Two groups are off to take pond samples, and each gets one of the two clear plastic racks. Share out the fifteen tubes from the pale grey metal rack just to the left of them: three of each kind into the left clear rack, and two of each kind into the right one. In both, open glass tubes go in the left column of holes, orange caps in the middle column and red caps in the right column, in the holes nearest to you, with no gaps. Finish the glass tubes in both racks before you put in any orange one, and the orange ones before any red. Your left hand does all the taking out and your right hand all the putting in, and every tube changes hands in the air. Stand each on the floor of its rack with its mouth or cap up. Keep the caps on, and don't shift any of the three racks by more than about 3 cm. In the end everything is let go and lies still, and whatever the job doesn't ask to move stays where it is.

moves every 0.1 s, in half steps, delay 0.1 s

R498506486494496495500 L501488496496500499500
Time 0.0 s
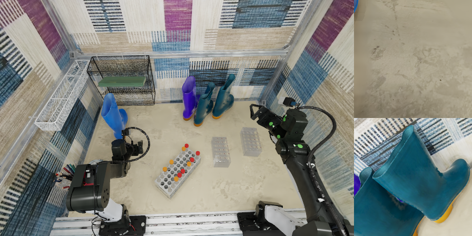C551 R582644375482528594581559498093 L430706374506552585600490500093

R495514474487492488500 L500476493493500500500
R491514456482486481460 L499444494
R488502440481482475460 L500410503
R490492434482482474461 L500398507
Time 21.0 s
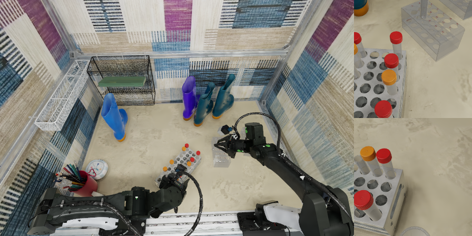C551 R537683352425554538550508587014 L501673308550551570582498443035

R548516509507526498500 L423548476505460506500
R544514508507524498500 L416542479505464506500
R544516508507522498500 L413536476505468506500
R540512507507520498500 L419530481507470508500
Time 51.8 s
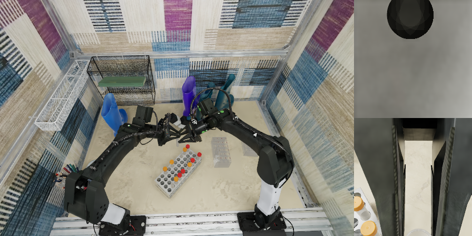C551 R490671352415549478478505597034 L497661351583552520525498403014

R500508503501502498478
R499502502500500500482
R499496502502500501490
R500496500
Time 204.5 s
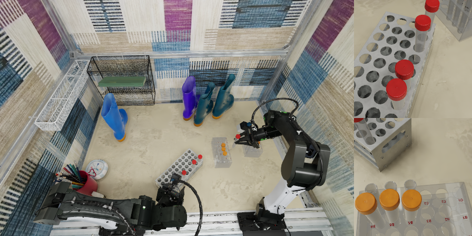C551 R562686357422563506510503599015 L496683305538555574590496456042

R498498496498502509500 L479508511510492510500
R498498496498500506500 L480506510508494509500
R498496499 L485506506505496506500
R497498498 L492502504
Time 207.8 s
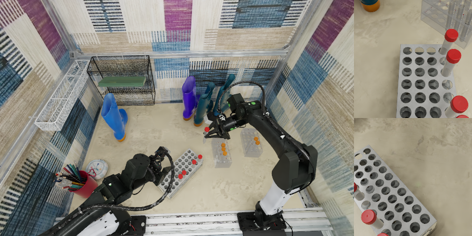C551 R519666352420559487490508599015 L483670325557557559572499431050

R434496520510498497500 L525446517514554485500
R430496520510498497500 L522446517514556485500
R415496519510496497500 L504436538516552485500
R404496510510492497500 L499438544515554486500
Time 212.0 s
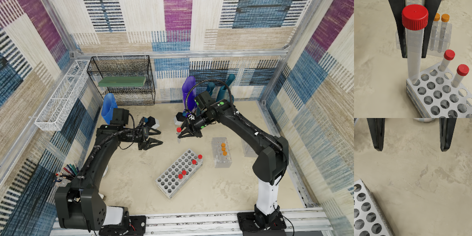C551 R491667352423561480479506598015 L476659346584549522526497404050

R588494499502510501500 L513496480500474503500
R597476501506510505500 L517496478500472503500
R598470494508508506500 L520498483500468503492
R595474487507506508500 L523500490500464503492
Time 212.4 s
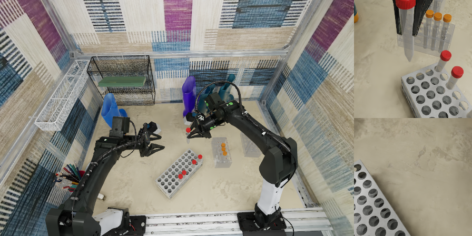C551 R504669354423562485486508599015 L478659340581550530536497407048

R596480485505506506500 L526504489499462502500
R568484484502504507500 L515500504499470502500
R565484484504504505500 L514504508502468501500
R569484482502504507500 L521512509502466501500
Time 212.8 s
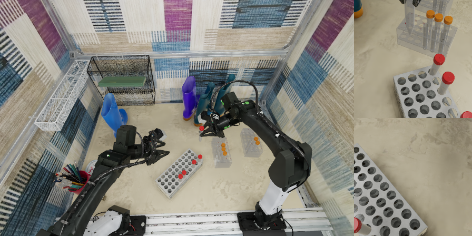C551 R517668356422562490492506600015 L483660335577551539547497412042

R585484481501506506500 L530522493503462502500
R596482485501508506500 L533518493504460501500
R595484481504506505500 L528516499506456499500
R591486476501504506500 L525518507506454499500
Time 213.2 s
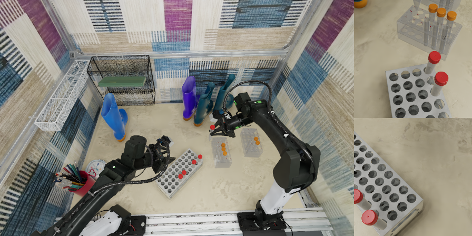C551 R531668357422562495498505600015 L489665329571554546556497417042

R589486475501506506500 L522520504507452498500
R589484475501506506500 L520516503507452498500
R587484478502506507500 L518512499508452496500
R582500482504506505500 L515512496508450496500
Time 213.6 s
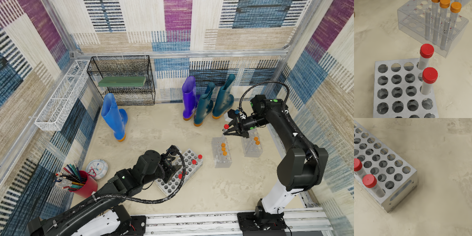C551 R546668358422562501505505600015 L496672324563556554566498425042

R574516488505506506500 L513520490508448496500
R557526491504504505500 L506522495505450496500
R536554489500502507500 L492526487507448498500
R518568489498500506500 L483524482508448496500
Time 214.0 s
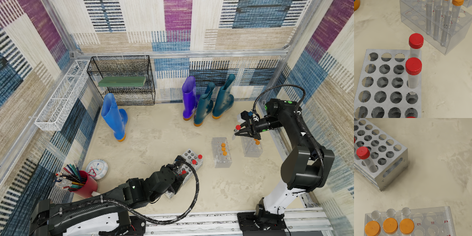C551 R559670358422562507510501599015 L500677318554556563576499435042

R509568492 L479524481507452498500
R507554498 L468522483506458499500
R507540500 L460518490506464502500
R505532496502502504500 L458514489508470503500
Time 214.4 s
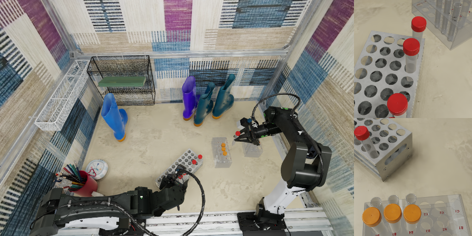C551 R560680357421562505509504600015 L500681312545555570585498447042

R504528495 L463514489506474505500
R502524494 L466512492508478506500
R502520494496502505500 L470512497508480506500
R502514494496502505500 L475508496510484507500
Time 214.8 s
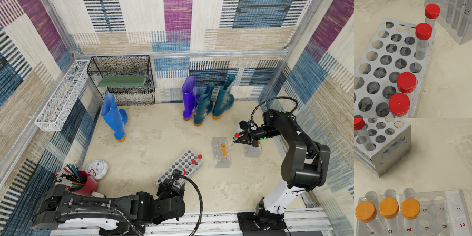C551 R560684357421562506509502600015 L496683308540556573589497454042

R502512491495502506500 L478506496510488507500
R501510488495502506500 L482504494510490507500
R501508488495502506500 L484502495510492507500
R501506488495502506500 L484500501510492507500
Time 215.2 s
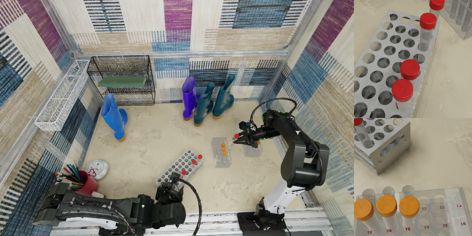C551 R560686357421562506509502600015 L495684306538556574590497456042

R501504488496502505500 L488496506511492506500
R501504488495502506500 L488494509511492506500
R502502491496502505500 L491494508511494506500
R499498494 L491494508511494506500
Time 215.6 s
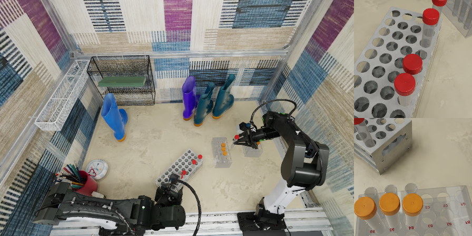C551 R560687356421561506510504599015 L494685306537556574590497458042

R498496496 L494494508511496506500
R498498496 L494494508509496504500
R498498496 L496492505508496503500
R498498496 L498494503
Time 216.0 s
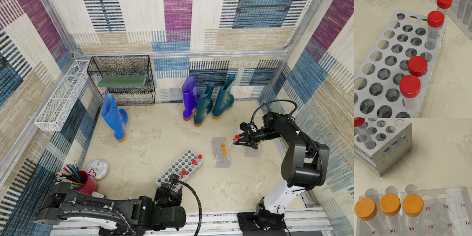C551 R560687356420560506510504599015 L493684306534554577591500459042

L502496501
L502494501
L503494500
L503494500
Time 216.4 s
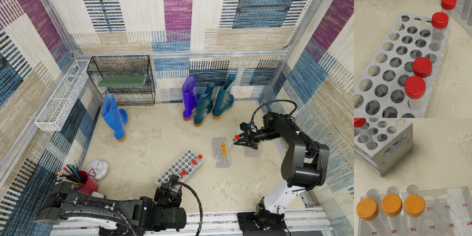C551 R560687356420560505510505599015 L492685307533553578592503460042

L503496500
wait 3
R493498502 L503498502
R484500505 L508498506498502499500
R474498505 L515500514
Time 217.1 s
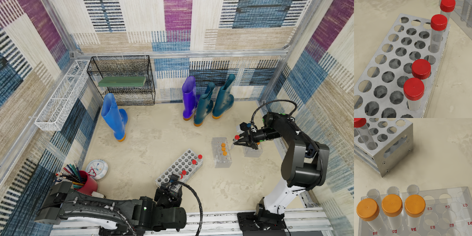C551 R560687356420560505510505599015 L493684307533553578592502460042

R465498503 L520500523
R471496505 L524508531497506498500
R484496508506502499500 L529514535498508499500
R493500512506502499500 L530524533497508500500
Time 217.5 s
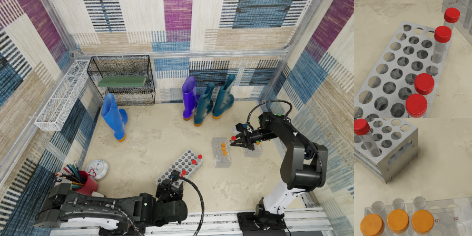C551 R556687355420560504510507599015 L494683311532552579592500462042

R497504510506502499500 L528536529498508503500
R497502510506502499500 L524532515498510503500
R496508509 L519532512497510500500
R496510509507500500500 L516530509497508500500
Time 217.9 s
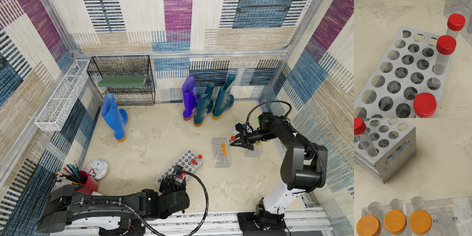C551 R556688355420560505511507599015 L497685316532553579592501462042

R497508508507500500500 L511530508497506500500
R496508509507500500500 L508532506497506500500
R497510510507498500500 L506530505497506500500
R497508510506500499500 L505528504497506500500
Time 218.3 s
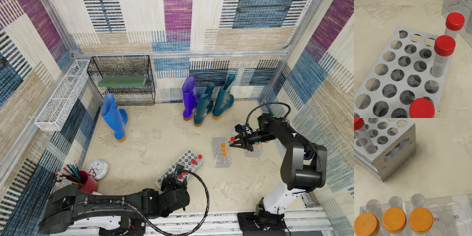C551 R556690355420560505511507599015 L498687318533552579592501461042

R497512510 L504526501498506503500
R497518508 L504526498498506503500
R497516508 L502524497
R497514508 L501524498
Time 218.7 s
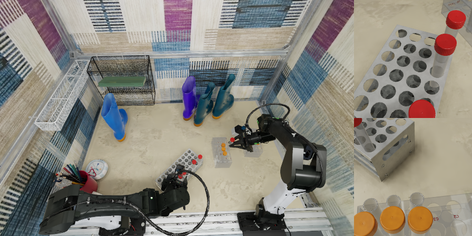C551 R556692355420560506511506599015 L498689318533552578592501461042

R497512508 L500524497
R497510508 L500522497
R497508508 L500522497
R497506508 L500520497
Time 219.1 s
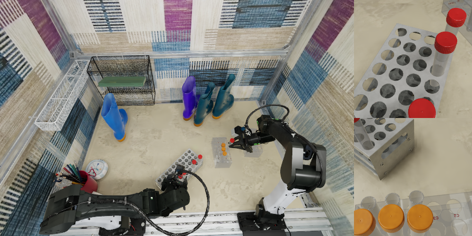C551 R556693355420560506511505599015 L498689318533552578592501461042

R497506508 L500520497
R498506506 L500516497
R499506504 L501510498
R500506503 L503504500
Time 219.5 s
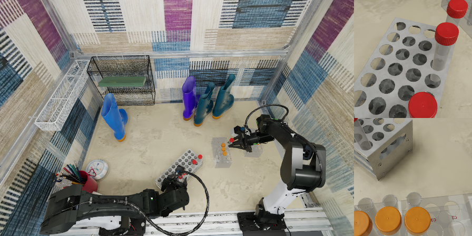C551 R555693356420560507511504599015 L498692318534554577591502459042

R502506501
R500506500
R500504500
hold
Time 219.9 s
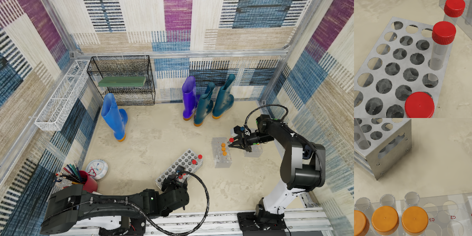C551 R555693356420560507511504599015 L499692318534554577591501459042

hold
hold
R502512501 L497500500500498500474
R500522503 L499500502500498500474
R499542504495500496500 L497498500500498500486
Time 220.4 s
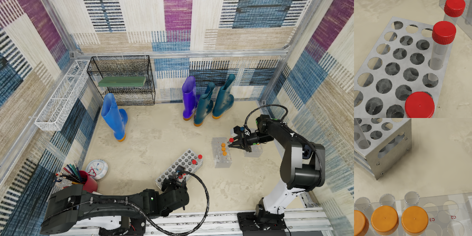C551 R555694356420560506511504599015 L499692318534554577591501459025

R498554506492500497500 L497496500
R498554506494500495500 L494478501499500504500
R501552506496500495500 L493460500
R502534504 L494432501499500504506
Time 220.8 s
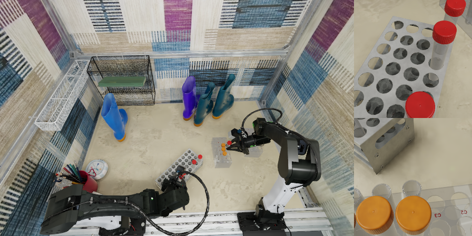C551 R554702356420560503511509599015 L498692318534555577591502458021

R504520505501500496500 L498406503
R502510504 L499408504
R502506504501500496514 L496410502
R503506502500500497508 L493414500
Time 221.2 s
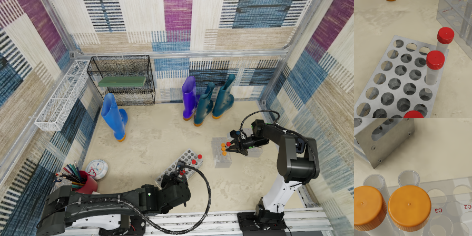C551 R554705356420560503511510599017 L499680318534554577591502459021

R503504502 L493414500
R506504499 L496408502500504503500
R506500499 L495410504500508503500
R507498498500498497500 L496414505499510502500
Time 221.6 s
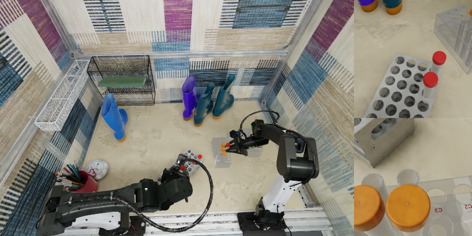C551 R554705356421561503511510599023 L500667319534554577591502458021

R521486496 L501418516500522500500
R536474492 L502420524500534500500
R536448495498498499500 L501438536501546498500
R534430495 L508448536502556497500
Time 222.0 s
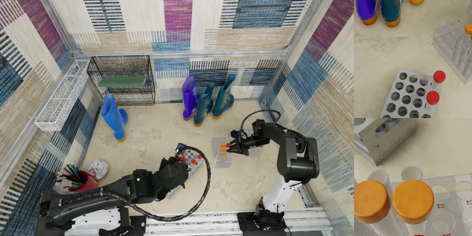C551 R556704356421561502511511599023 L499657324538556574588502453021

R500420493498494503500 L515462526504558495500
R471416488499492504500 L526468515505556494500
R452414487499490504500 L531468509504554491500
R454422488501492506500 L530468503506544489500
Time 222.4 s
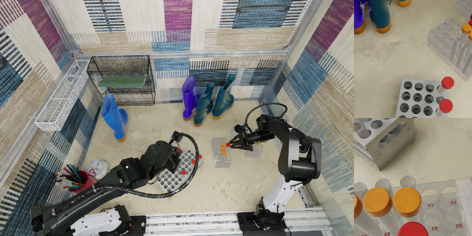C551 R557695357421561500509512599023 L496656331550558564579501438021

R450416493502494507513 L527468508507542490500
R446414495501496508513 L526466512507542490500
R436408494502494511507 L521464519507542490500
R444414495502494511500 L522458514508536489500
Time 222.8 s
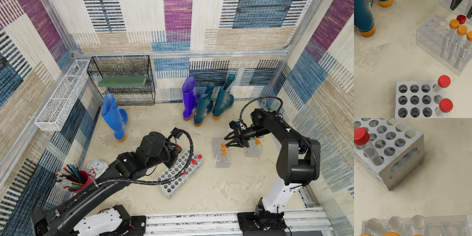C551 R549687356421561496503511599035 L496657335558560555569500428021

R445416493502496511500 L523456513510538487500
R442414494502496511500 L522456514510538487500
R432408494503492512500 L519458522510540487500
R444416495505494514500 L519458515511536488500
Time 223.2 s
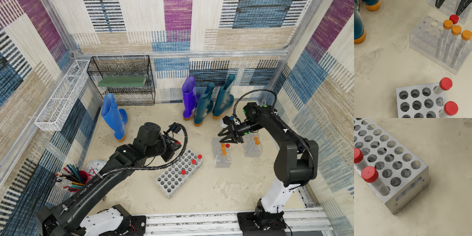C551 R540678357420559492498511599035 L496657339565560547560498420021

R441424495505494514500 L517460510510538490500
R434436495502494514500 L517460510510538490500
R420432497505490514500 L512464517507538490500
R430440502506492515500 L513470510506534492500
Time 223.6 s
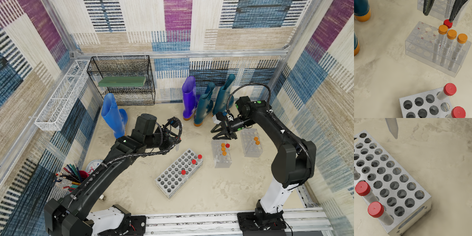C551 R529670356419557488492510599035 L496656344571558540550498413021

R431454508505492514500 L512472507506534492500
R433470509502492514500 L512472504506534492500
R431476508502490514500 L510470507504532491500
R437474507505492514500 L509472504503528492500
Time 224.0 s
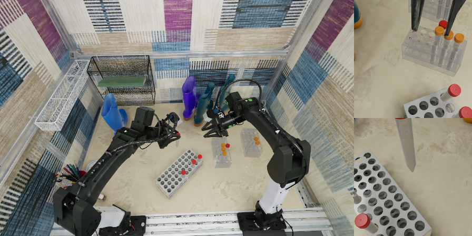C551 R518666355418555484486508599035 L496656349576557531540498408021

R448470509505494514500 L510474497503526492500
R463470509506496512500 L510474490503522492500
R468472509506496512500 L509474492503518492500
R472476507504496511500 L509476494503514492500
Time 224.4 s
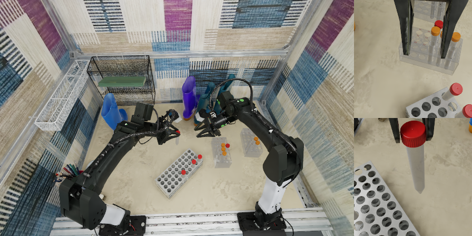C551 R511665355417553481483508598035 L496655350578557525532498405021

R472478504504496511500 L508474499503512492500
R472478504504496511500 L508476499503512492500
R475476503504496511500 L507474500503512492500
R475476503504494511500 L507474500502512494500
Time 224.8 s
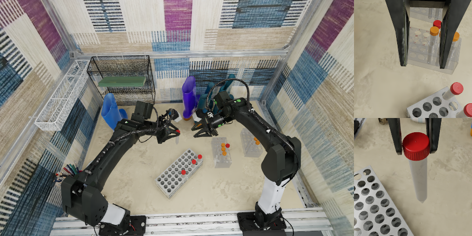C551 R508665355417553480481508598035 L496655351579557524530498405021

R476478505506494509500 L508474499500510493500
R482478504506496509500 L509474494500510493500
R488478503506498509500 L509476492500510493500
R492478504504498508500 L509476492502508491500
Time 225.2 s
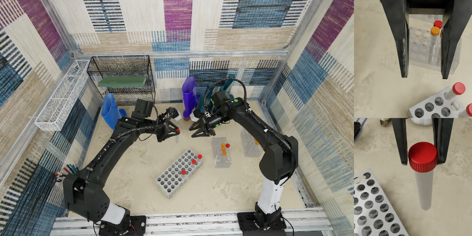C551 R505665355417552479479508598035 L496655353579557522529498404021

R493478502504498508500 L509476492502508491500
R493478502504498508500 L509476492503508492500
R493480502504498508500 L508478493502506494500
R495480504504498508500 L504484495501504496500
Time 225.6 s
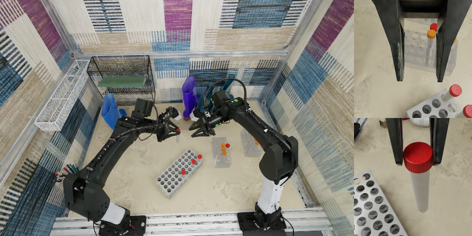C551 R505664355417552479479507598035 L496654352580556521527498404021

R496486502502498507500 L502494497
R497492500
hold
hold
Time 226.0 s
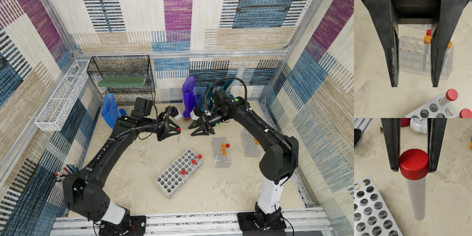C551 R504662355416549479478506597035 L497652351582554520525498403021

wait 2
R499510502502502491500
R496520502503502482500
R470524497505504476500
R447528497507504470500
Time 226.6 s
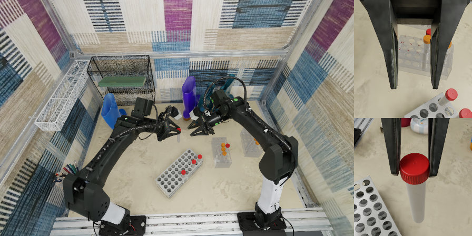C551 R503662355416550478478505597035 L497652351582554520525497403021

R439526494505504474500
R442522501505506481500
R467518507502508487500
R483514512503510490500
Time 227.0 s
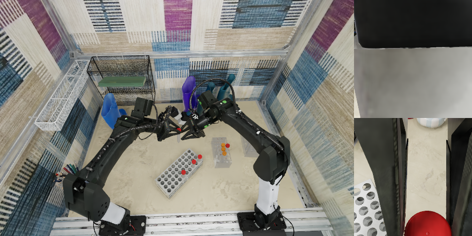C551 R493665351422557476475506597035 L497652351582554520525497403021

R495510516504508491500
R501506516505508494500
R502506514505506494500
R502508511505506494500
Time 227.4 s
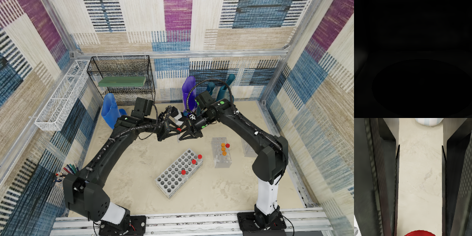C551 R491665351422558477477507597035 L497652351582554520525497403021

R503508510505506494500
R501506508504504495500
R502504504502502497492
R502502501501500498492
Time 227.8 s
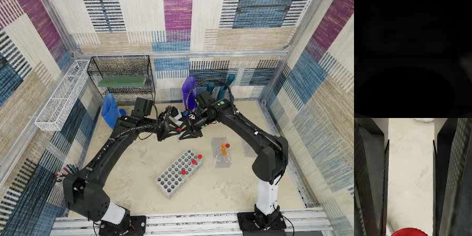C551 R492666353423560480479506598034 L497652351582554520525497403021

R500500500501500498478
R500500500500500500482
R500498500500500500490 L500500500502500501514
R500498500500500500495 L501500498500502500514
